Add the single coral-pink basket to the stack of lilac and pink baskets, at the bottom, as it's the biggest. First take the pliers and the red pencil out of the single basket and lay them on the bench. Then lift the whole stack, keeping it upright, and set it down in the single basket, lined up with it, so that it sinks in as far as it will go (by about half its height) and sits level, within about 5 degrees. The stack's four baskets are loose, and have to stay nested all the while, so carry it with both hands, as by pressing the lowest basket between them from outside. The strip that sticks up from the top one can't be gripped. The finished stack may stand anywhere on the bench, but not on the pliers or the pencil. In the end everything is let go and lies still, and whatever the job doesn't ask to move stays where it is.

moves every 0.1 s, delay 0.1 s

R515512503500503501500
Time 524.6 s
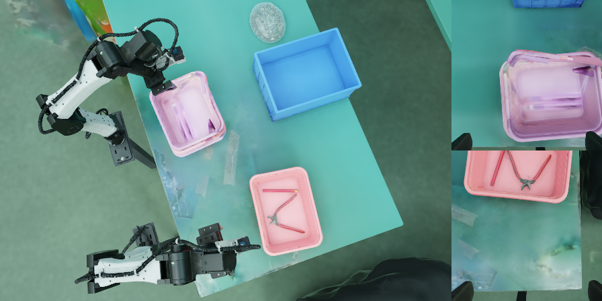C579 R496767233543589515530501405094 L452763364546587519533503406094

R529525505500506502500
R549542509500511505481
R562552512500516506481
R569553513499521506470
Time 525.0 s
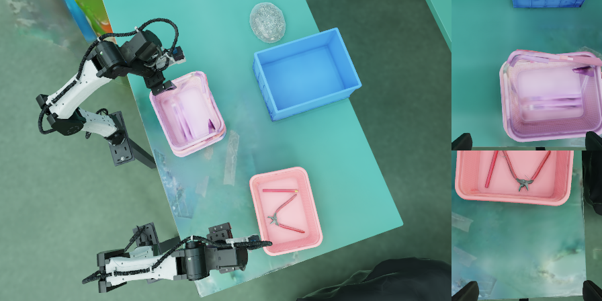C579 R504776234538592513525503403081 L452763364546587519533503406094

R569551512499524505479
R568546511499526504471
R569538510499527502481
R568535511499526501483
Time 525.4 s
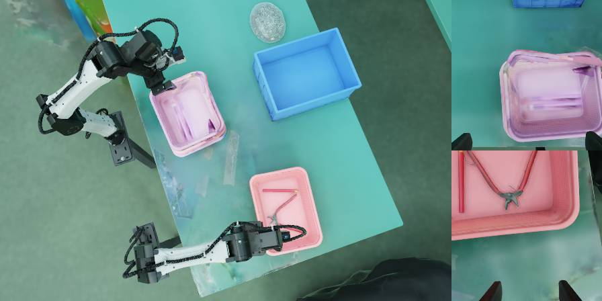C579 R524797238527596503505502400042 L452763364546587519533503406094

R565538511499525503492
R557539510499521503500
R547538509499518505500
R524526505498513505500
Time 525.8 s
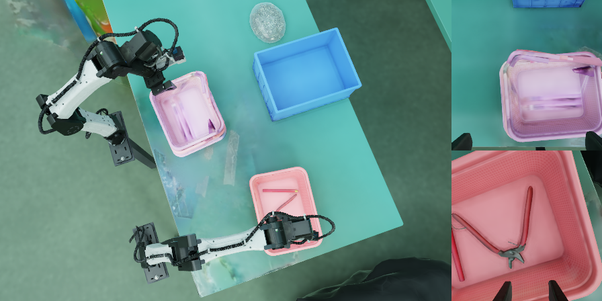C579 R548811242527596498484503401031 L452763364546587519533503406094

R507513503498508505500
R493504500497504505500
R492499501498503503500
R493502501498502503500
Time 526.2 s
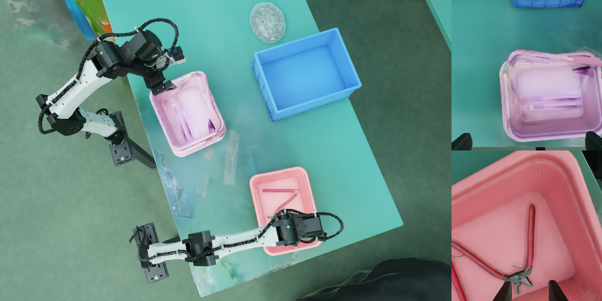C579 R554815242525597496476502403031 L452763364546587519533503406094

R493503501498501503500
R492503501498501504500
R493503501498501503500
R495502500498501503500
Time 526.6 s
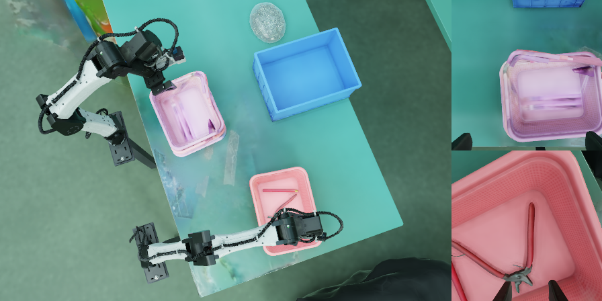C579 R553815242524597495475501403031 L452763364546587519533503406094

R498501500
hold
R500502499
R500502500
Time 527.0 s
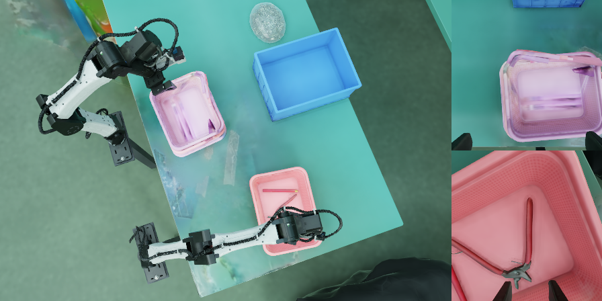C579 R552815243522597494475500403031 L452763364546587519533503406094

hold
hold
hold
hold
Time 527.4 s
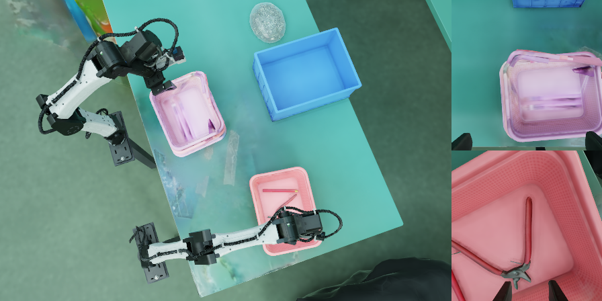C579 R552816242521597494475499403031 L452763364546587519533503406094

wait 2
R501508501
R500517501
R498537501
R499551502501501499500
R504543503501501495500
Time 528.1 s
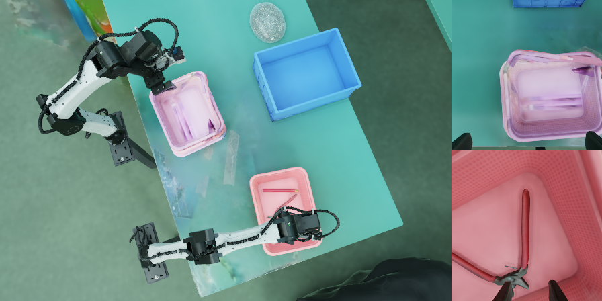C579 R549825242516598492475497403031 L452763364546587519533503406094

R512528504502501491500
R516513504502500490500
R514507503502500491500
R510503502502500493500
